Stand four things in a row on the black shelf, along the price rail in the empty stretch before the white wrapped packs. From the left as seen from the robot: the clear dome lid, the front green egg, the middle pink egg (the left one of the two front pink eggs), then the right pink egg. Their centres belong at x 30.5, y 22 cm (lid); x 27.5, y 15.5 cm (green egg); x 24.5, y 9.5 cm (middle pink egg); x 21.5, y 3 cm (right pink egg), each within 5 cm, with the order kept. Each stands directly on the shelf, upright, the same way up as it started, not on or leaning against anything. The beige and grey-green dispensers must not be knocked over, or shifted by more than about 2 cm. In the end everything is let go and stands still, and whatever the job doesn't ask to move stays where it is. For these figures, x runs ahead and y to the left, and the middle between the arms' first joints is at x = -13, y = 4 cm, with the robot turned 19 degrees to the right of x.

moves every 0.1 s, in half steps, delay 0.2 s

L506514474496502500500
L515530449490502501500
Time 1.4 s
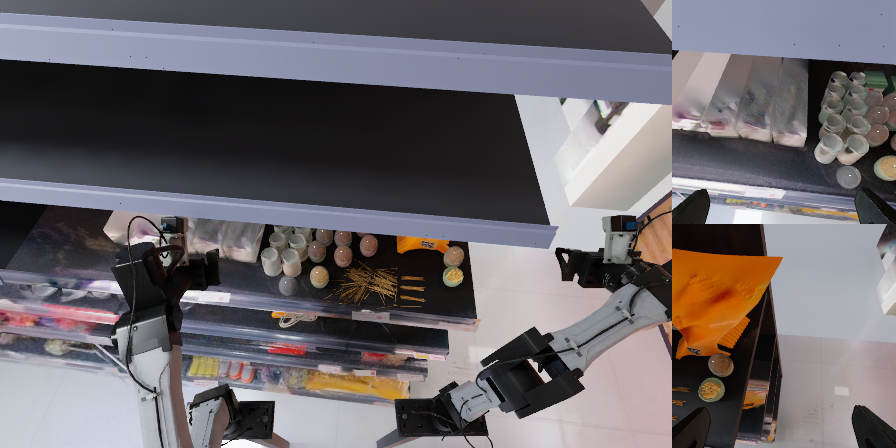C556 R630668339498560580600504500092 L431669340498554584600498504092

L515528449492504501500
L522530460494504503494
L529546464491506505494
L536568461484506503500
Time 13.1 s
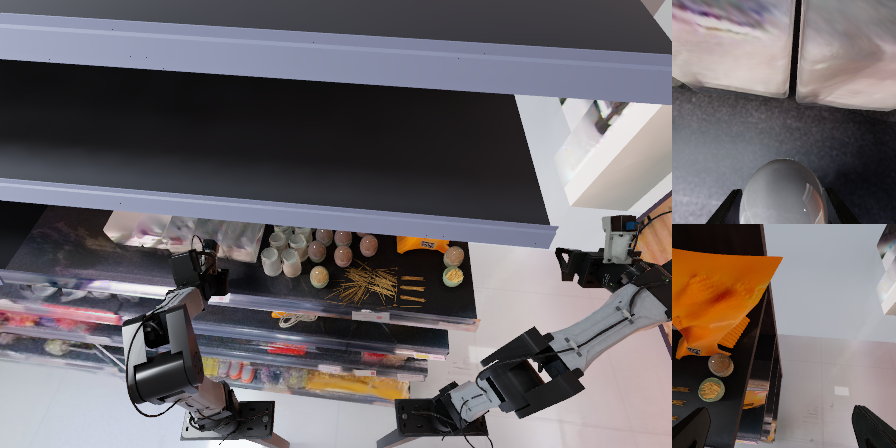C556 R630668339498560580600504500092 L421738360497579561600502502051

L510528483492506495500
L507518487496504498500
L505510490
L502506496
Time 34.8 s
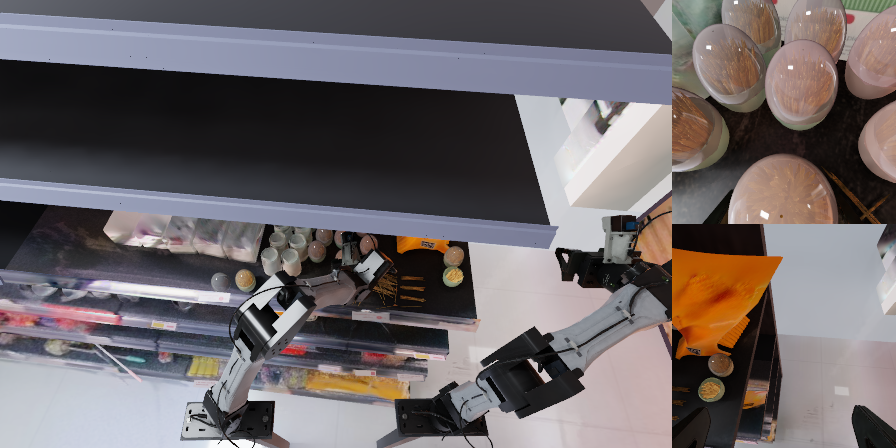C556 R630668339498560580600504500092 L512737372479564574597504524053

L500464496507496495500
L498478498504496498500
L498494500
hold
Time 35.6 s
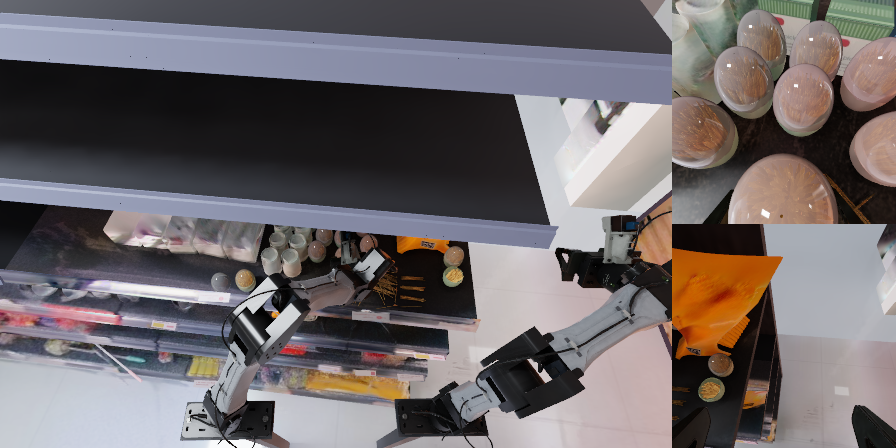C556 R630668339498560580600504500092 L512732371479562576596501526053

hold
L484496480500504500500
L464492459500508500500
L460492454500508500500
L456486452500512500500
L450490447500514500500
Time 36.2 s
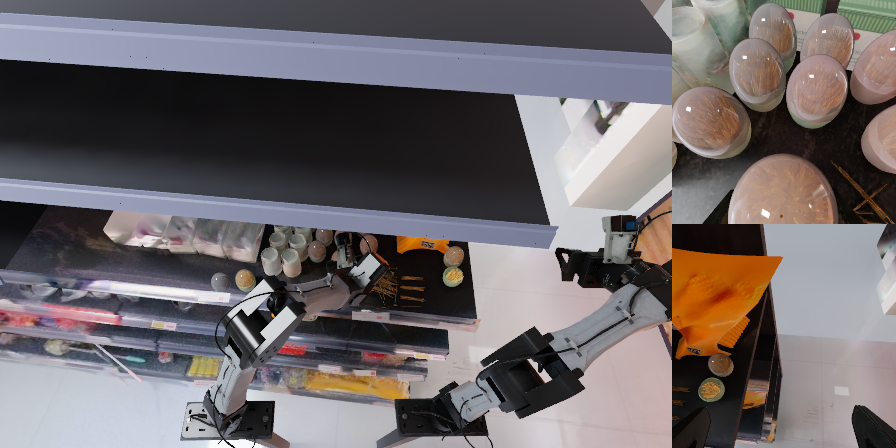C556 R630668339498560580600504500092 L508732367479562576597501526053

L439496436496516504500
L460500454496514504500
L457502462496516502500
L445506463494516501500
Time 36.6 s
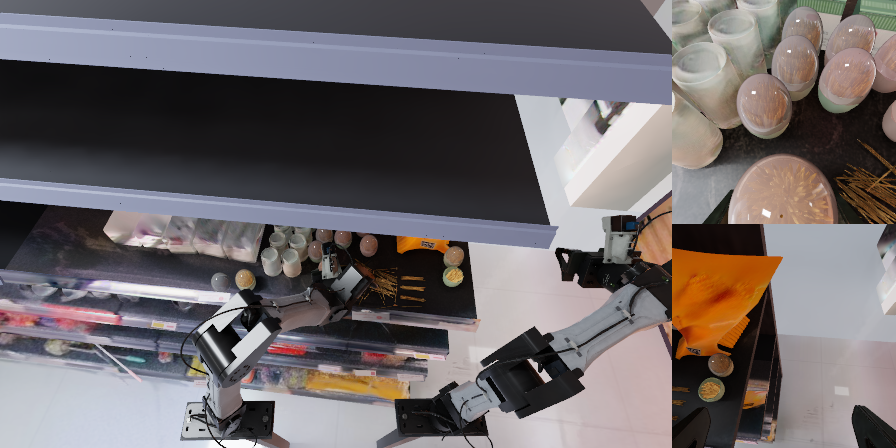C556 R630668339498560580600504500092 L499728359483560578597499522053

L428508453492520503500
L446506471494514503500
L443508483494516503500
L437514488494518503500
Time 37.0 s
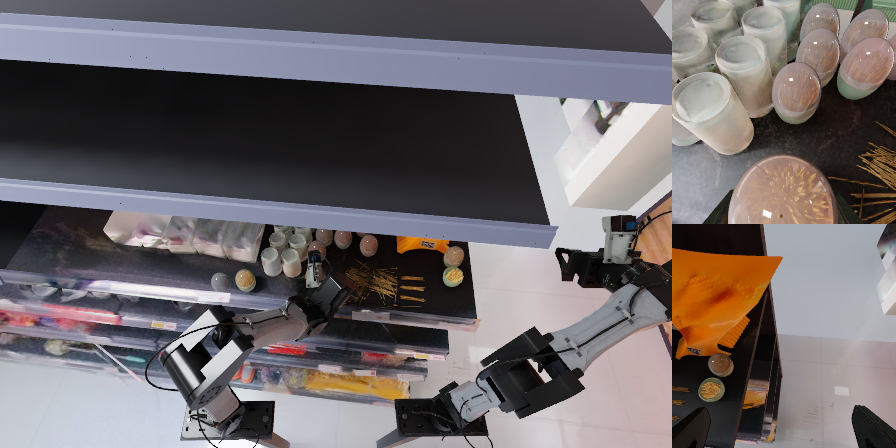C556 R630668339498560580600504500092 L490727353487560579598498517053

L415518484493520505500
L445516487493520505500
L451522492491522505500
L446528497492524503500
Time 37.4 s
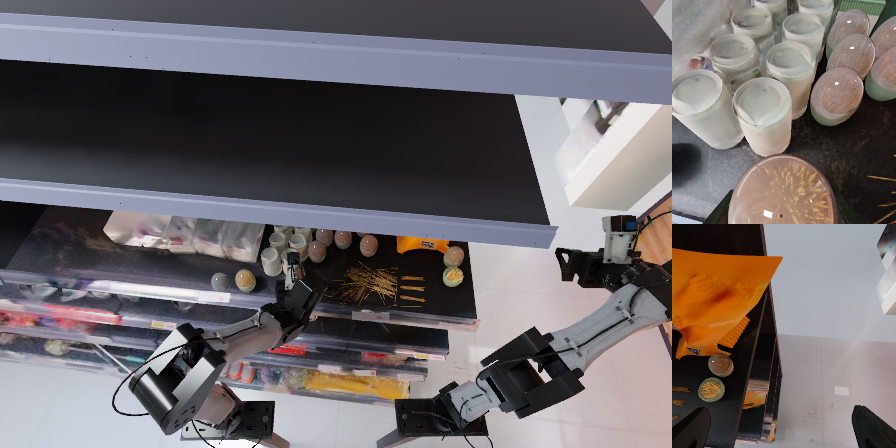C556 R630668339498560580600504500092 L479726352489559580599497515053

L436530496492524503500
L454526494492524503500
L478536496494524503500
L492542499494520501500
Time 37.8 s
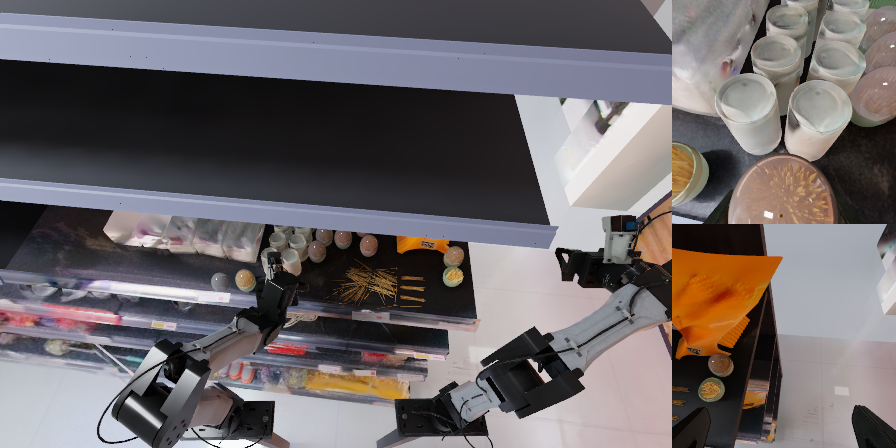C556 R630668339498560580600504500092 L466727353492560580599498511053

L494550497492518503500
L495556493490514505500
L495550491490512503500
L495546491490512503500
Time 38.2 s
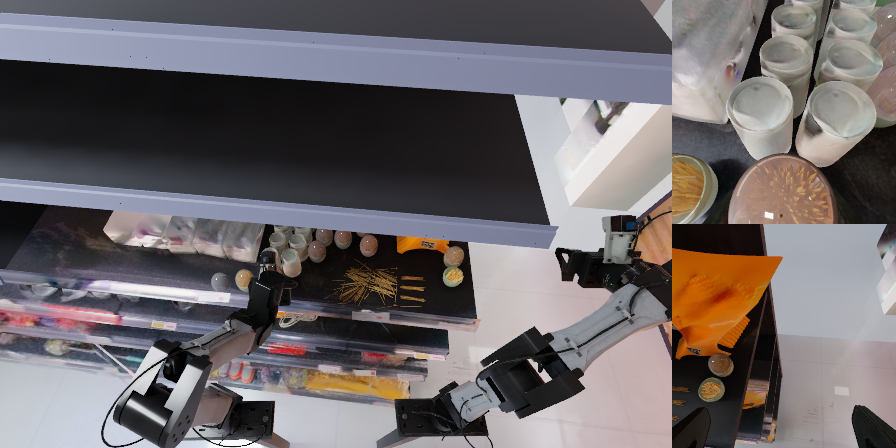C556 R630668339498560580600504500092 L463729355496559581600498507053

L495542493492510501500
L495542493492510501500
L495544491492510501500
L495540490490510501500
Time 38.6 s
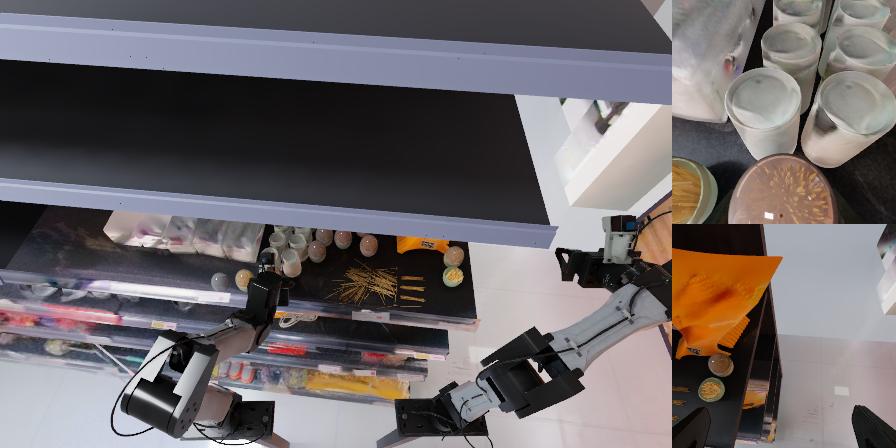C556 R630668339498560580600504500092 L462732356496559581600498506053

L499534486490510501500
L501528486492510501500
L503526486492508501500
L501526486492508501500
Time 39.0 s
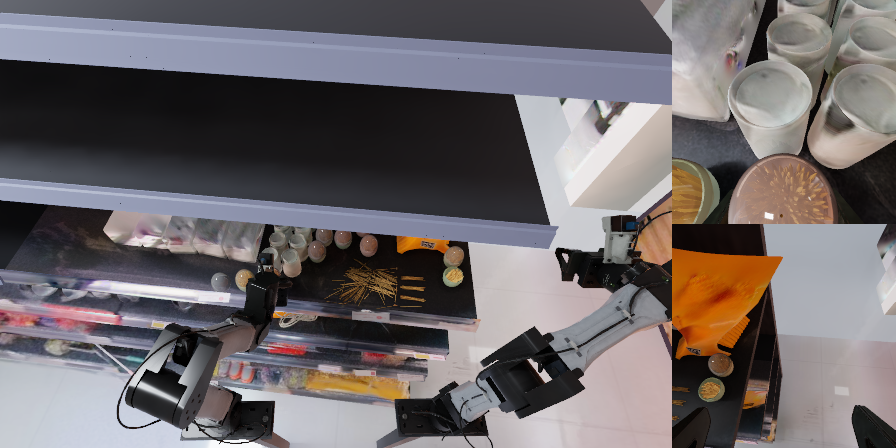C556 R630668339498560580600504500092 L461734356496559580600499505053

L501526488492508501500
L501522490494506501500
L503512494
L502504498
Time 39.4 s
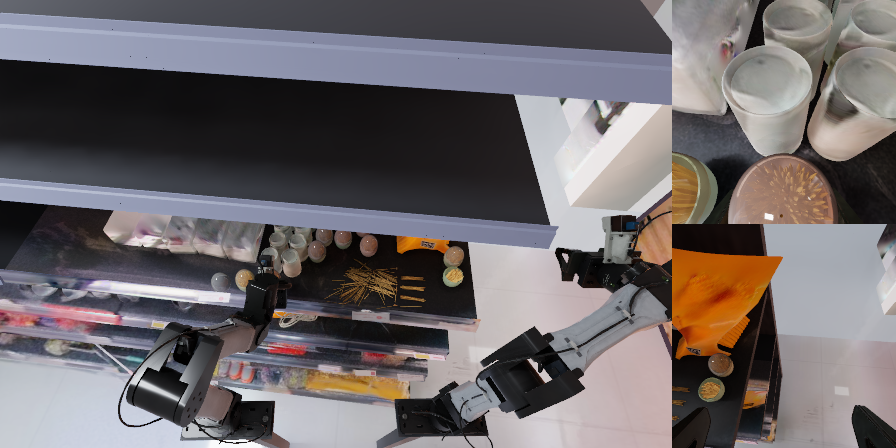C556 R630668339498560580600504500092 L461736355498561579600500503053

hold
hold
hold
hold
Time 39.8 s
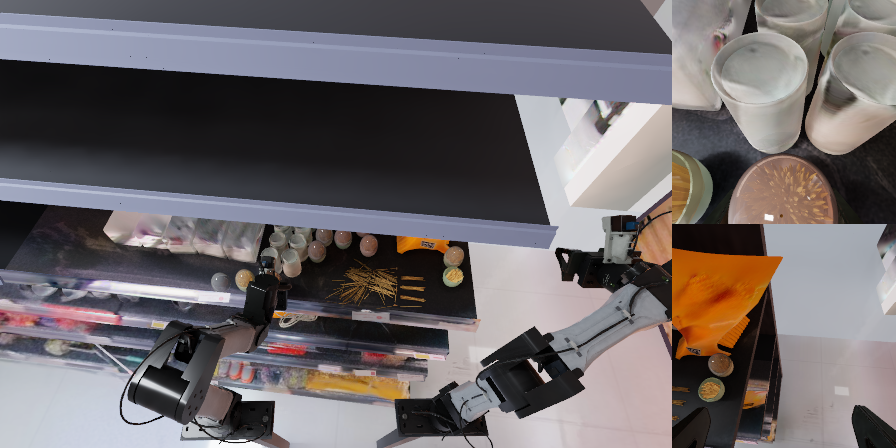C556 R630668339498560580600504500092 L461737355499562578600500502053

L498500500500500500515
L500500500500500500515
L498498498500500500509
L498498496
L500478480
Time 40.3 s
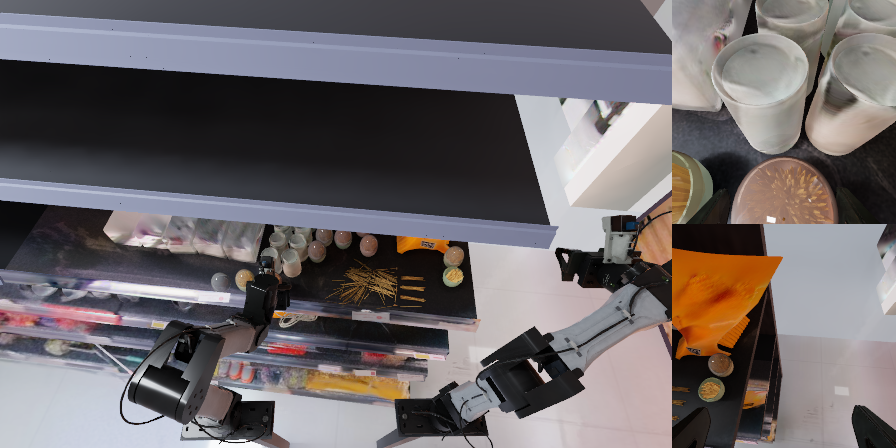C556 R630668339498560580600504500092 L461737355499562578600500502067

L499456462
L513424449
L527404448509500495500
L549424468510500495500
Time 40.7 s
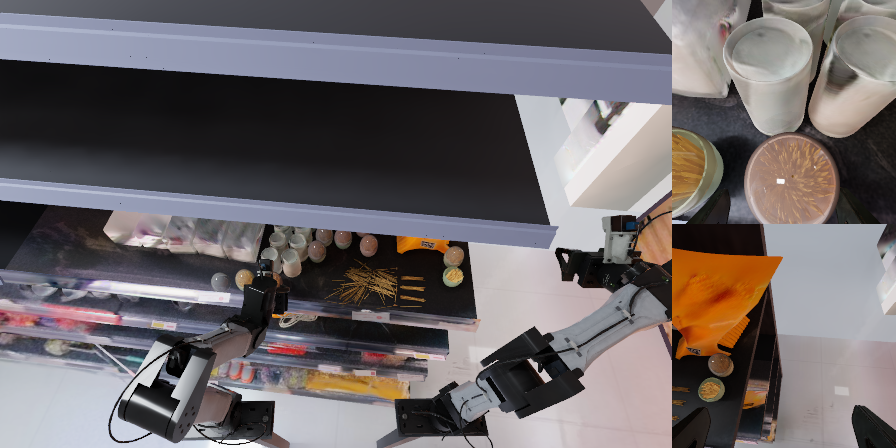C556 R630668339498560580600504500092 L460737351498565576600501501067

L568440498513498493500
L581456511510498495500
L555468511506494497500
L555474515506494497500
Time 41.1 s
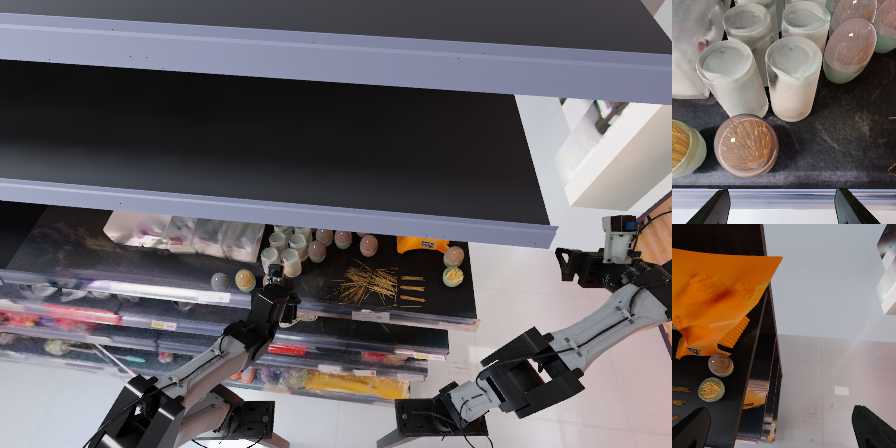C556 R630668339498560580600504500092 L470727343504564577600501493067

L564474522507496495500
L582474525507500495500
L564472524507498495500
L564472530509498493505
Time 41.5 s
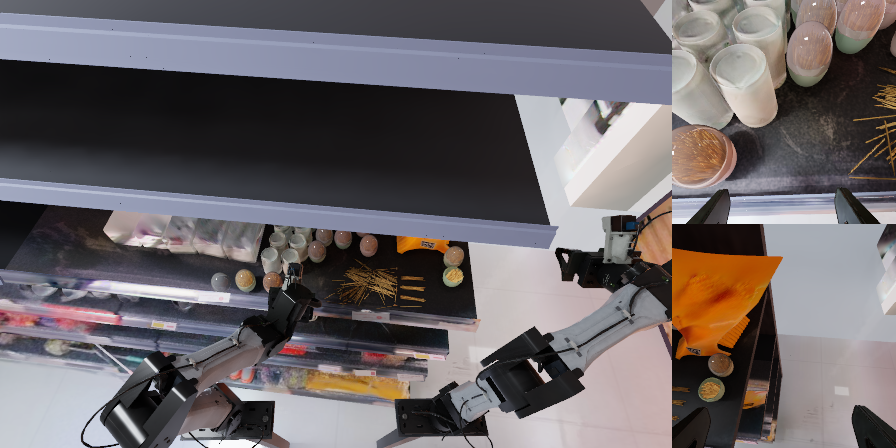C556 R630668339498560580600504500092 L480727343506565576599502490067

L571474538509498493505
L582478544507500495500
L565478534507498495500
L565476538507500495500
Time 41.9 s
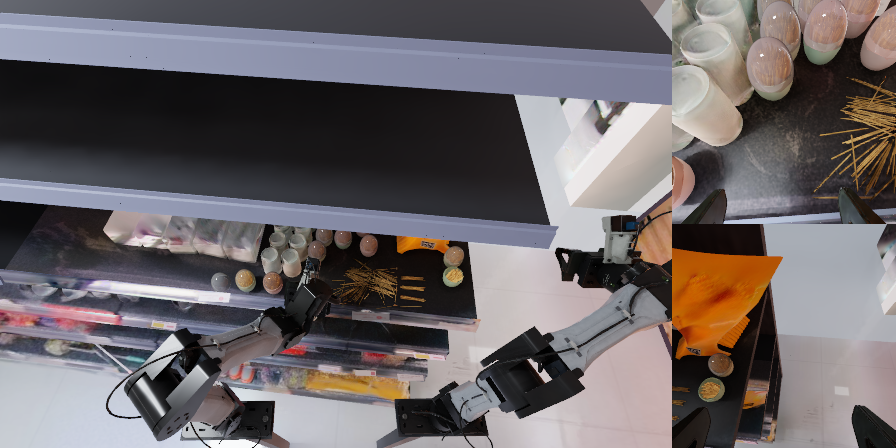C556 R630668339498560580600504500092 L491727347509565576599502487071

L570478544507500495500
L582480553507502495500
L565482540507502495500
L565482540507502495500
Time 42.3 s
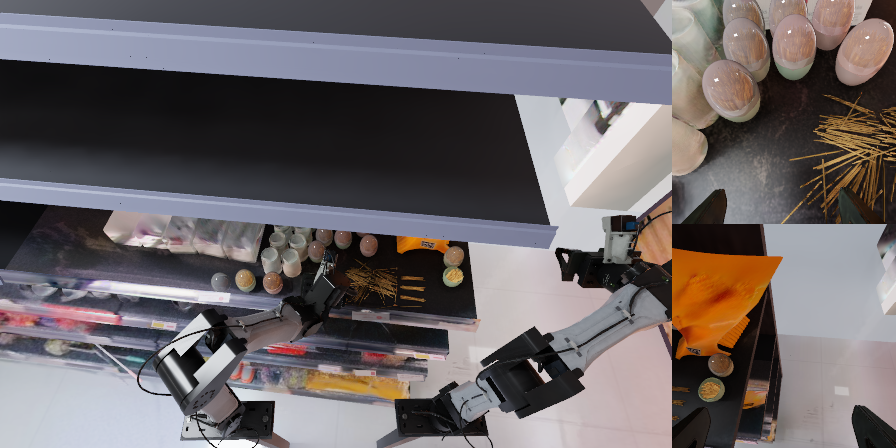C556 R630668339498560580600504500092 L501727353511564576599502484071

L572484547504504496500
L580486551504504496500
L569488540504506496500
L558490529502506498500
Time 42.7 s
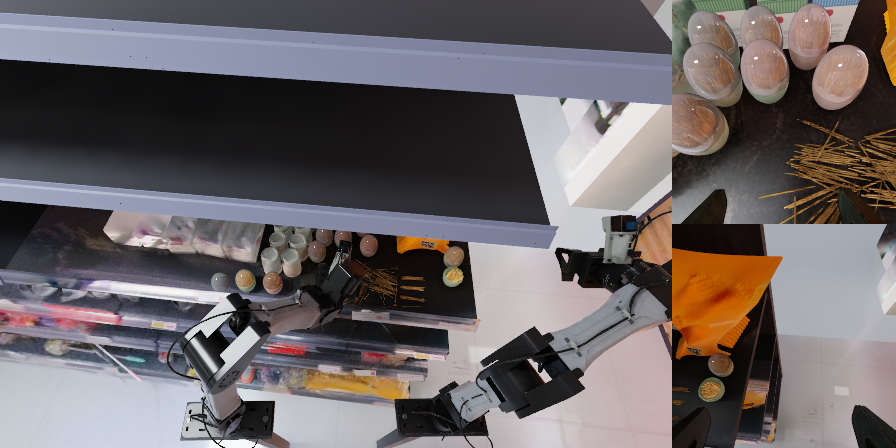C556 R630668339498560580600504500092 L510728359512564576599501483071

L552490525502506498500
L550488523502506498500
L545490518502506500500
L539492514500506500500
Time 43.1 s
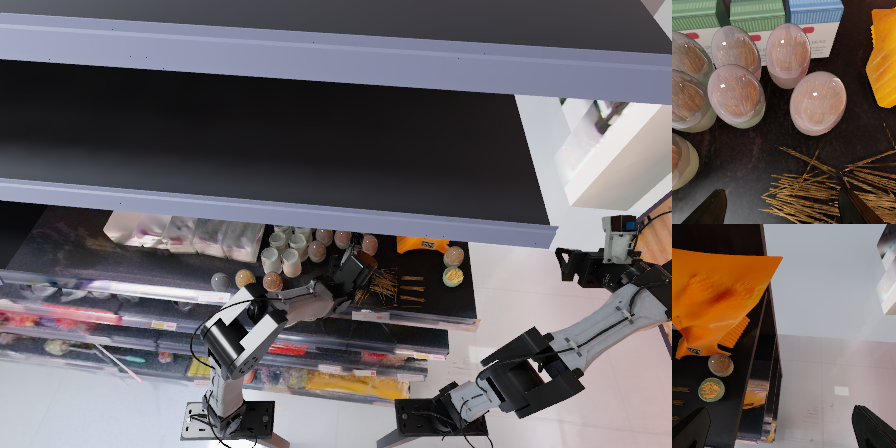C556 R630668339498560580600504500092 L518728366514562577598500482071

L535492511500506500500
L533490511
L531490511
L531490511
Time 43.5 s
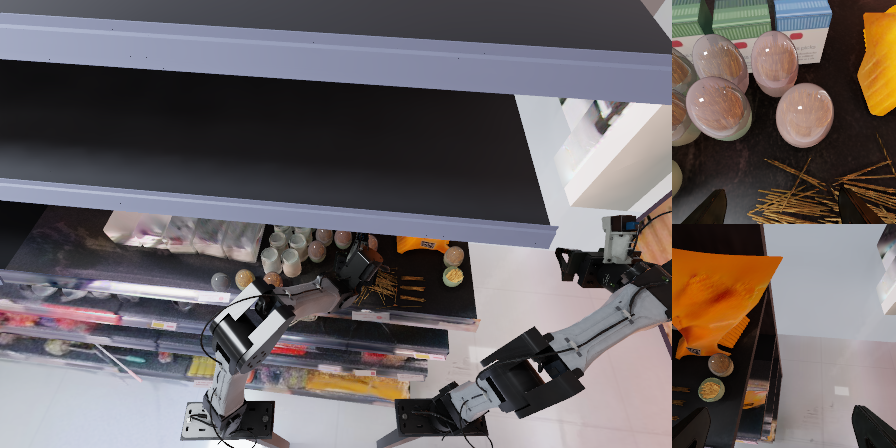C556 R630668339498560580600504500092 L522728369515563576598500480071

L529492509502504498500
L526492506
L522490502
L522486502
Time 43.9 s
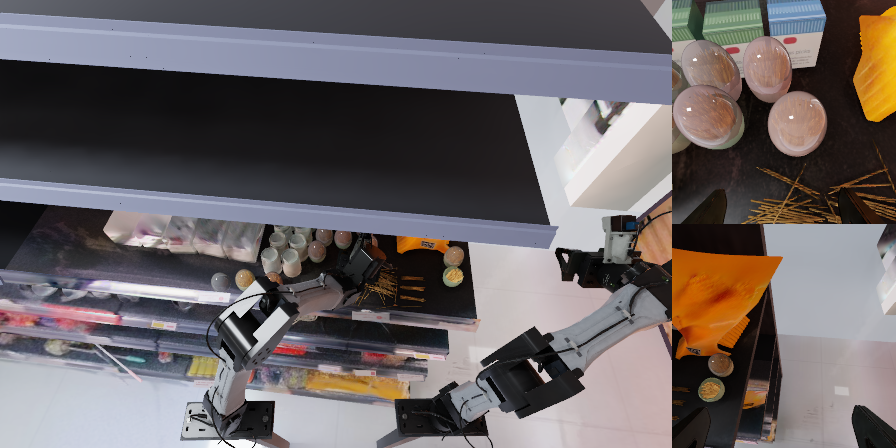C556 R630668339498560580600504500092 L524729370516563576598500480071

L522484504
L522484504
L522484504
L516490501
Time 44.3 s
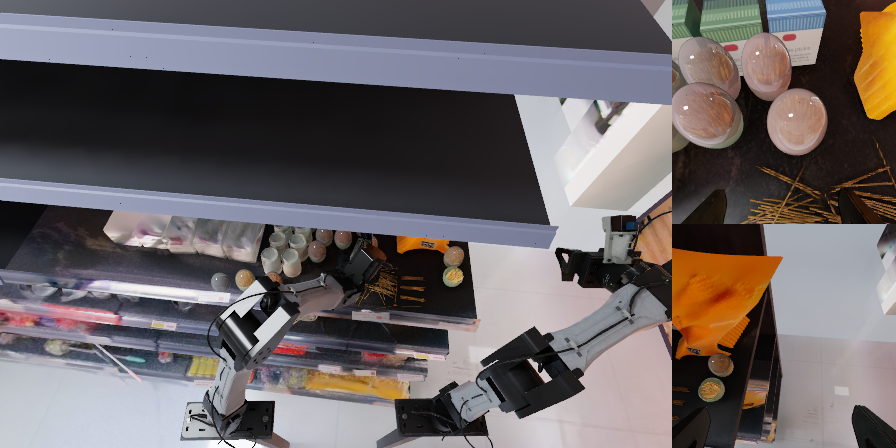C556 R630668339498560580600504500092 L524729370516563576598500479071

L508498499
hold
hold
hold
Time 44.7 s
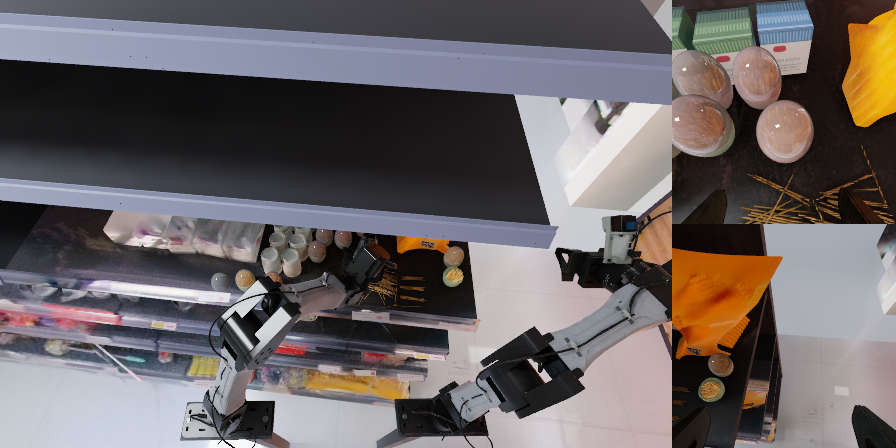C556 R630668339498560580600504500092 L527727371518562577598499478071

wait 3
L505510516
L509522533
L512534545
L509536551
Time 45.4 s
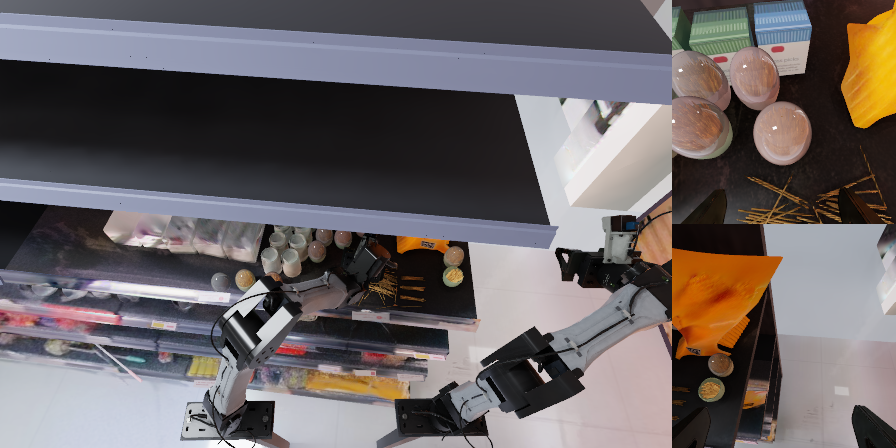C556 R630668339498560580600504500092 L528728371518562577597499478071

L505530555
L503522553
L502516542
L501516534
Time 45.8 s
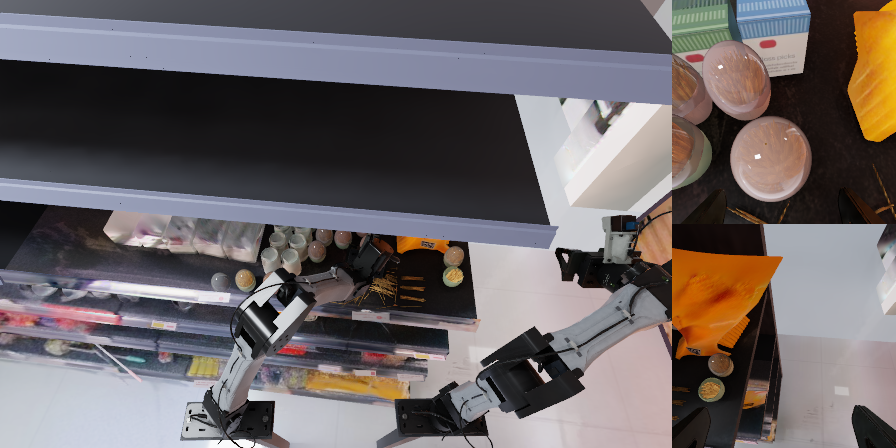C556 R630668339498560580600504500092 L531735378518563576597500477071

L498510528
L496508526
L494502522
L494500518
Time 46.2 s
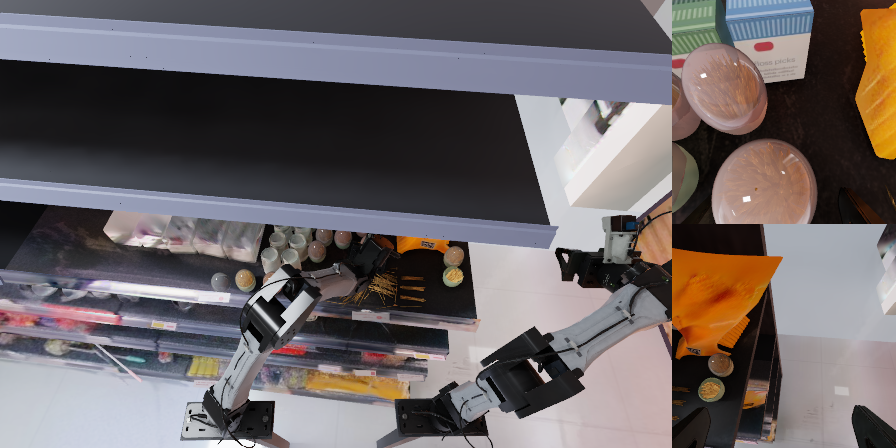C556 R630668339498560580600504500092 L532738382518563576597500477071

L493500515502498498495
L493498513502498498495
L491498513502498498492
L491498511500498498492
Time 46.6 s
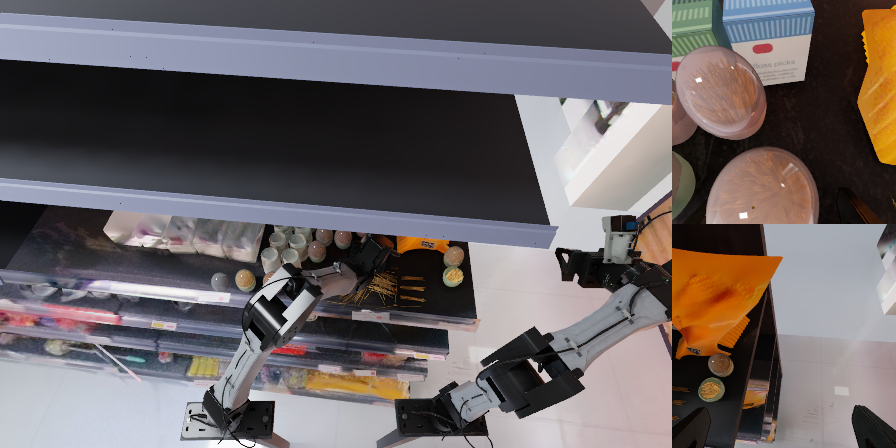C556 R630668339498560580600504500092 L532738383518563576597500476068

L491498511500498498492
L493500509500498498492
L495500506500500500492
L500500502500500500492
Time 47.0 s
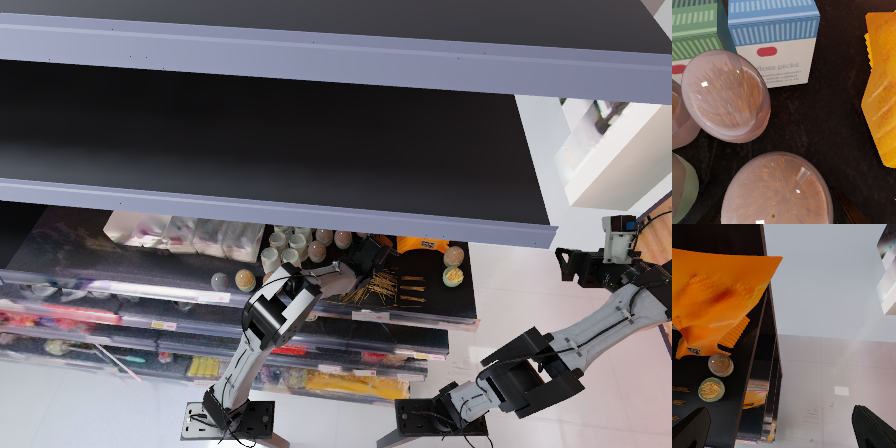C556 R630668339498560580600504500092 L532738384518563576597500477057

L500500500500500500492
L500500500500500500492
L500500500500500500495
L500500500500500500495
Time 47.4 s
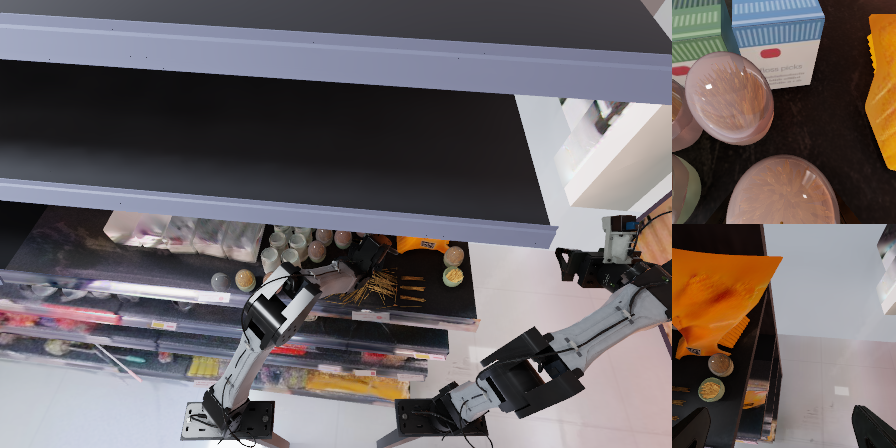C556 R630668339498560580600504500092 L531738384518563576597500477051

L499492494500500500506
L497484490
L492466475
L489448463
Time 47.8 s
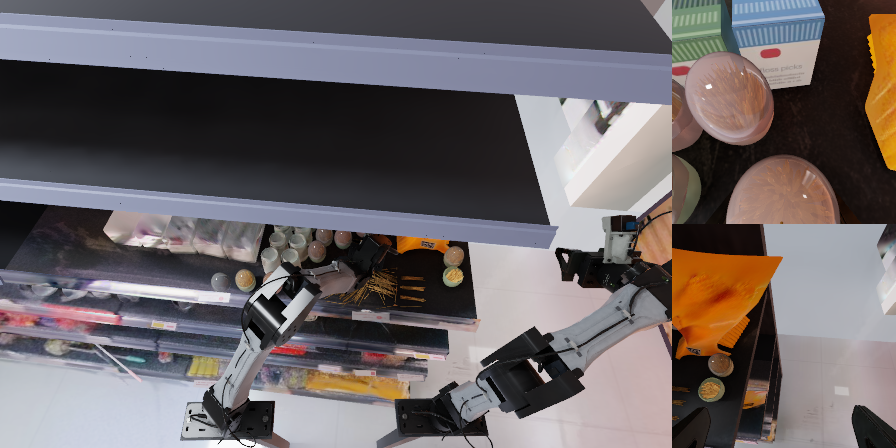C556 R630668339498560580600504500092 L531738384518563576597500477051

L489450465
L492450477
L498460482504498496500
L496472482
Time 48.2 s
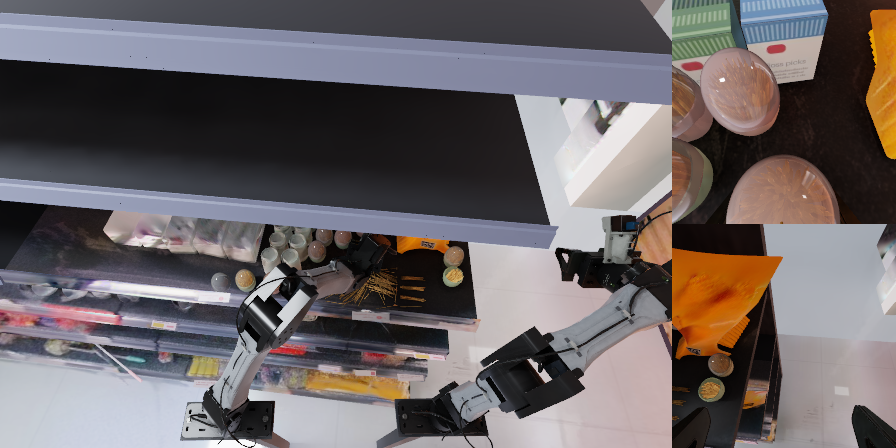C556 R630668339498560580600504500092 L530736382517564575597501477051

L496474482
L495472484
L497472488
L496478496
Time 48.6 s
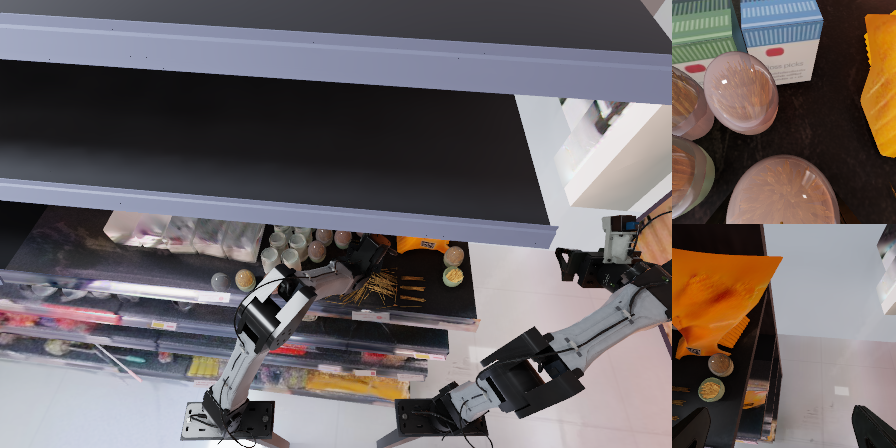C556 R630668339498560580600504500092 L530735381518564575597501476051

L494492497
L494504499
L496508498
L500504500
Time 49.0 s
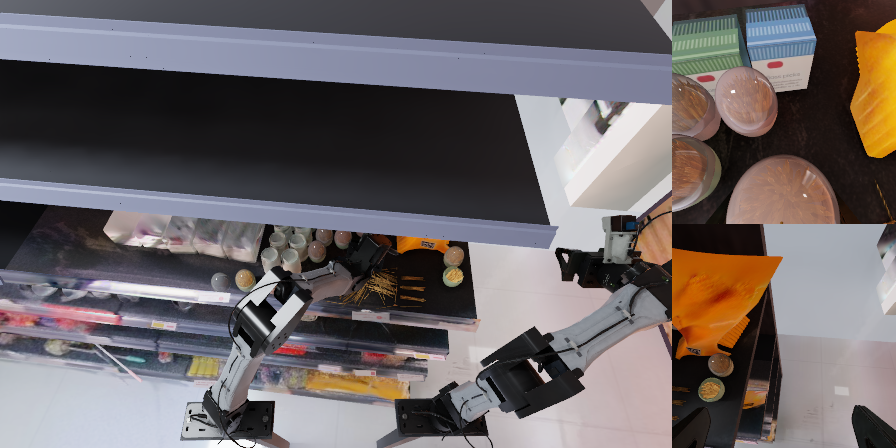C556 R630668339498560580600504500092 L530731380518562576597500477051

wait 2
L475502486
L448502471500498500500
L456498476
L456486478
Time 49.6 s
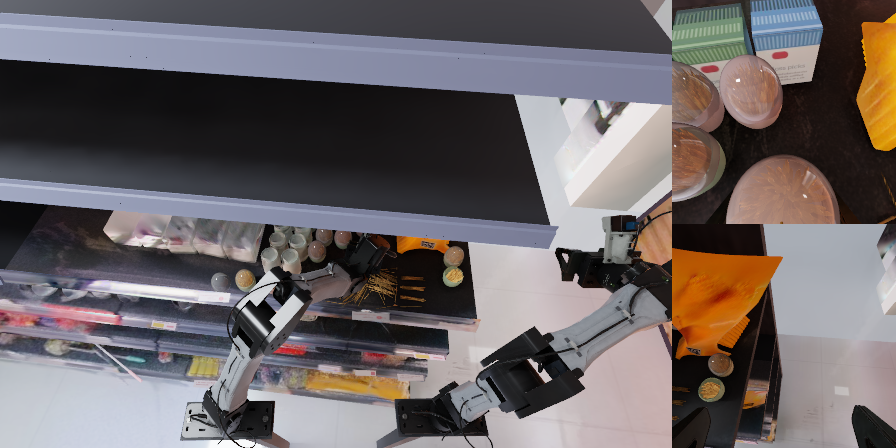C556 R630668339498560580600504500092 L527733378517563576598501478051

L444484479504496496500
L428490472
L424490471
L424492469502496498500
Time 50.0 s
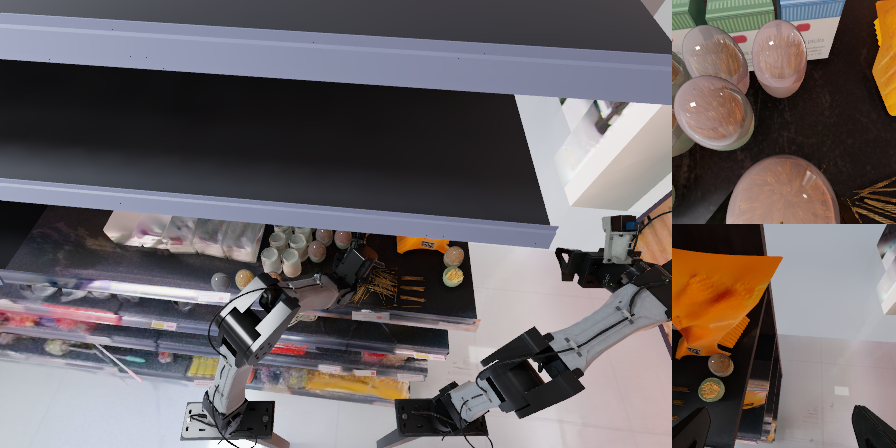C556 R630668339498560580600504500092 L519733371516563576598501479051

L428494470
L431494468500498498500
L429496466
L433498466500500498500
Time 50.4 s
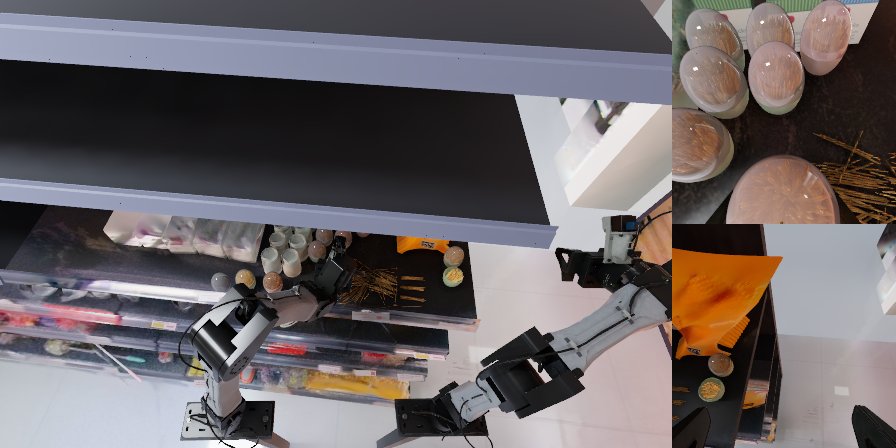C556 R630668339498560580600504500092 L505732365513563577599500483051

L433500466
L437502466500502500500
L444504471
L462502481
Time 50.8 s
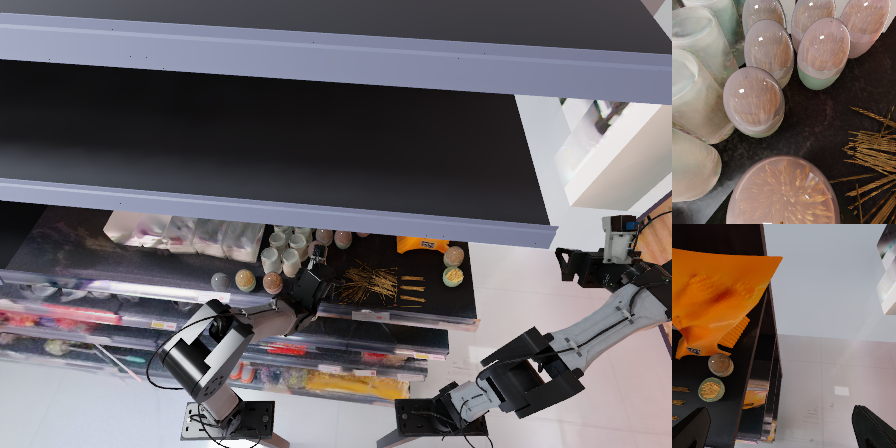C556 R630668339498560580600504500092 L493731358511562577599499486051

L473514488
L483522492
L485528493498506502500
L488526495498506502500
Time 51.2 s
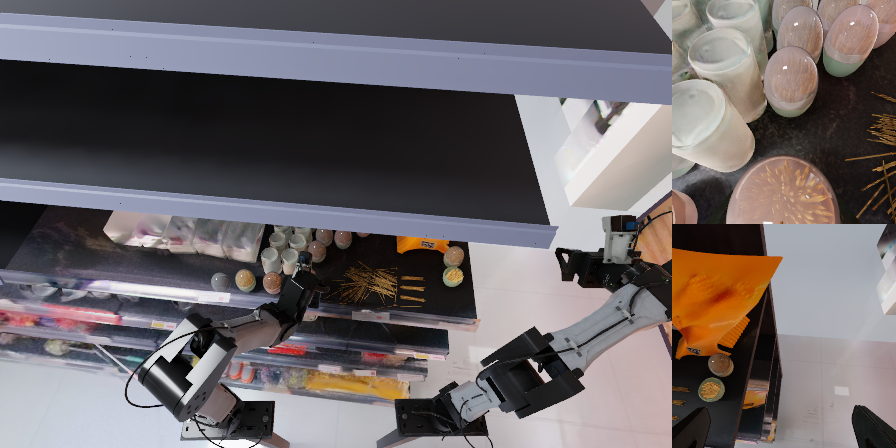C556 R630668339498560580600504500092 L485732354510562578599499488051

L490524497
L492526497498506502500
L492528495496506504500
L490532495496506504500
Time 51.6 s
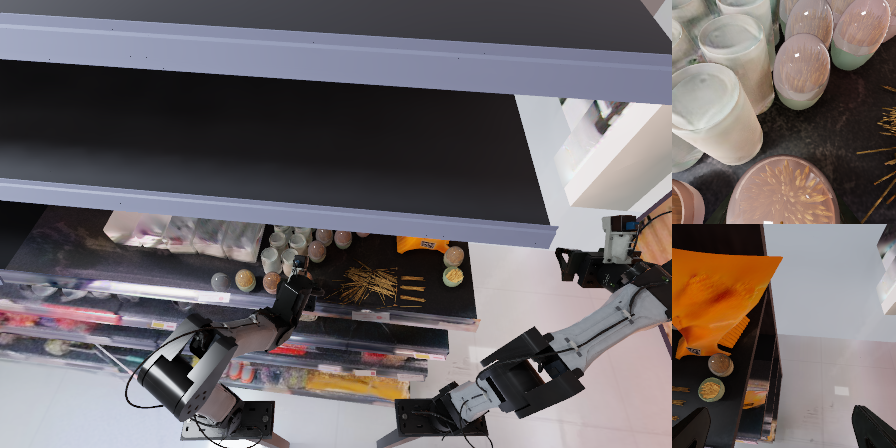C556 R630668339498560580600504500092 L483734353511560579599498488051

L490532495496506504500
L494530495494506503500
L498528496493506505500
L500522498494506503500
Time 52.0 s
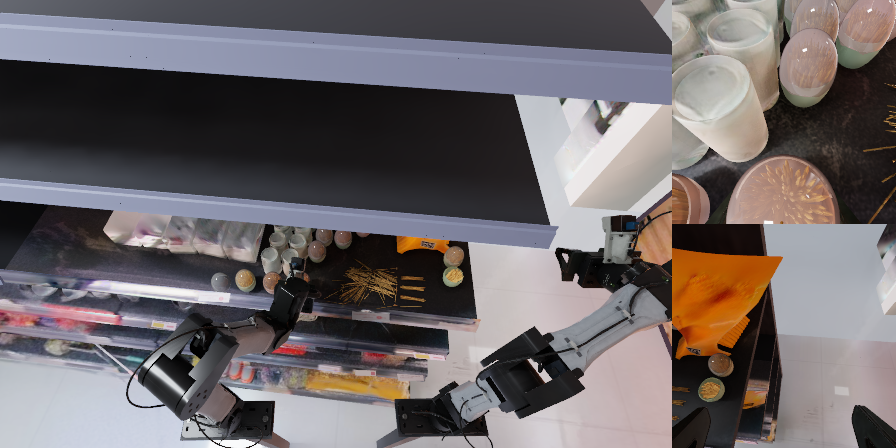C556 R630668339498560580600504500092 L481735353511560580599498488051

L500522498494506503500
L500522500494506503500
L500522500494506503500
L502516500496504504500
L504506500
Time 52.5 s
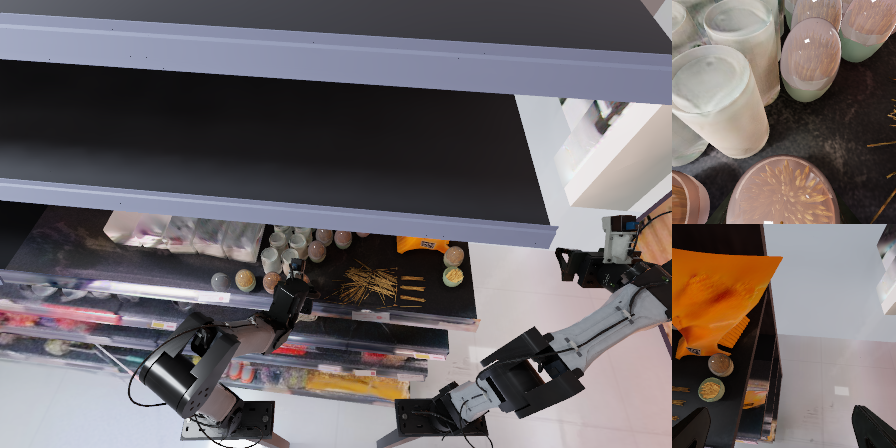C556 R630668339498560580600504500092 L481737353511561578599498487051

hold
hold
hold
hold
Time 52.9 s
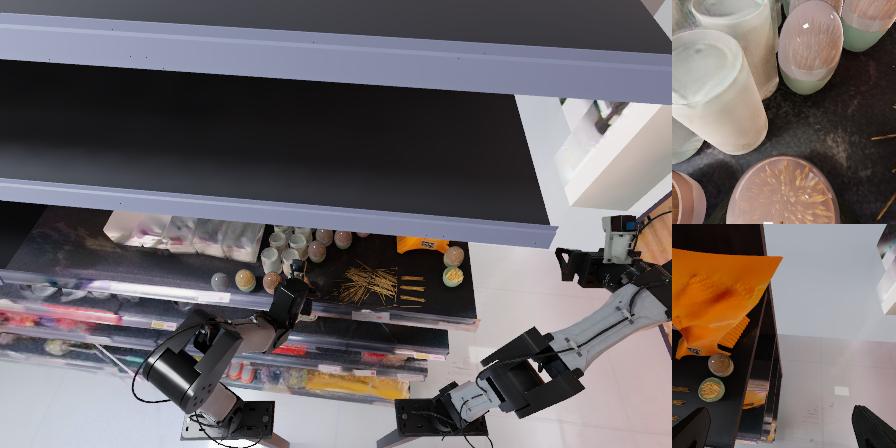C556 R630668339498560580600504500092 L481738352511562577599499486051

L502498502
L502498502
L502496502502500500518
L502496502502500498518
L500496500502500500510
L500496498
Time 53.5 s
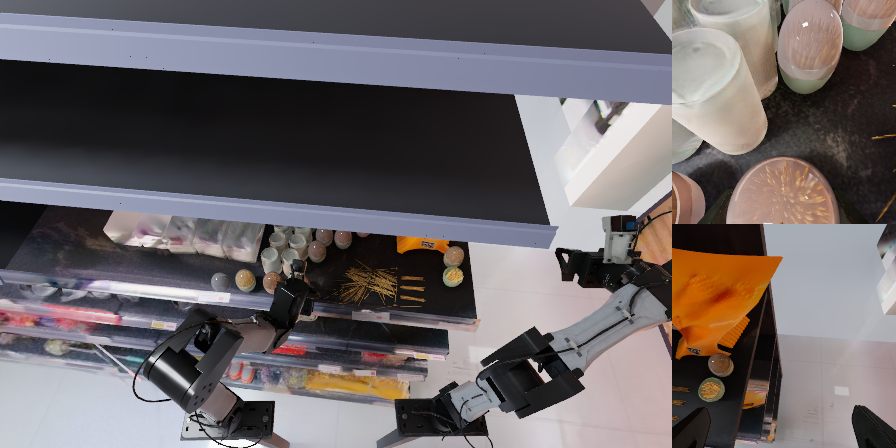C556 R630668339498560580600504500092 L481738352512562577599499486063

L496486480
L493472465
L487450447
L482438434
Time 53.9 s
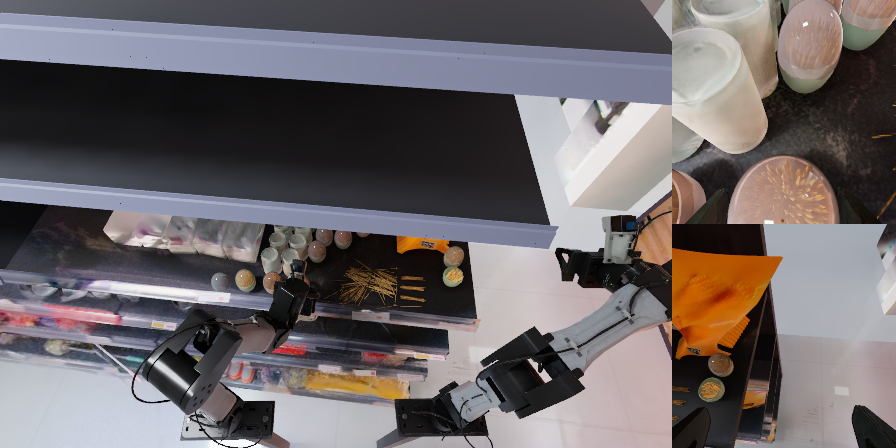C556 R630668339498560580600504500092 L481738352511563577599500486068

L478426428502494496507
L478420428504492496507
L481420442507492495509
L486420459509490493506
